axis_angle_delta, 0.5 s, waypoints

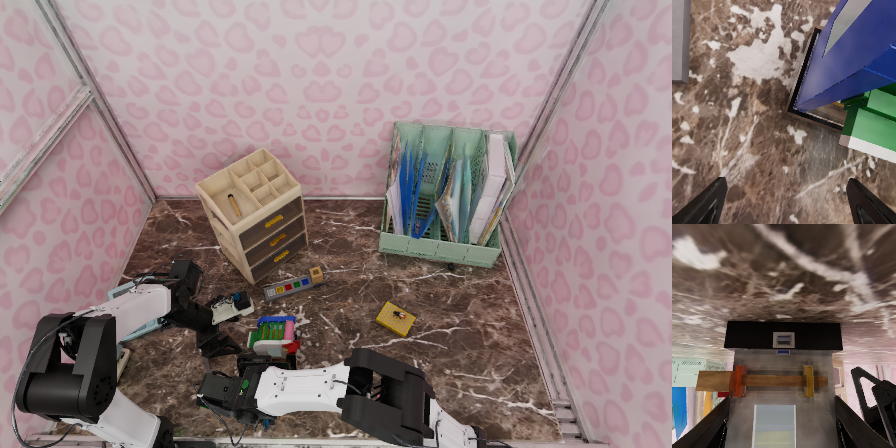R 197 100 69, 75 -1 -66, 0 100 -1, 76. L 257 203 51, 2 -54 -84, -94 -29 16, 89. Camera -103 -57 912, 63 2 -77, 1 -100 -1

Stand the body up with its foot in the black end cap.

right position: -0.1 0.0 -0.9; rotation: 0.04 0.77 -0.64 0.5; gripper: 6.2
left position: 0.0 0.0 0.0; rotation: 0.07 -0.98 -0.20 0.1; gripper: 8.9
